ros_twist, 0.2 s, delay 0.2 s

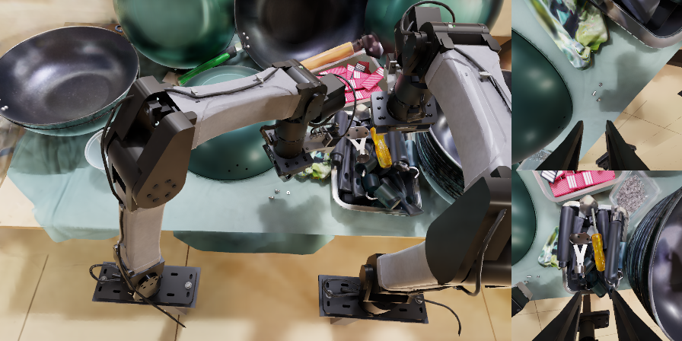R 288 -246 194, 23 -13 -97, 2 -99 14, 43. L 233 -40 100, -2 3 -100, -90 -44 1, 33. Camera -123 -7 711, 50 4 -86, 6 -100 -1

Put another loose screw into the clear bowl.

right_twist: {linear: {x: 0.001, y: 0.000, z: 0.000}, angular: {x: 0.03, y: 0.01, z: -0.01}}
right_gripper: {position: 0.043}
left_twist: {linear: {x: -0.002, y: -0.006, z: -0.065}, angular: {x: -0.02, y: -0.01, z: -0.04}}
left_gripper: {position: 0.034}
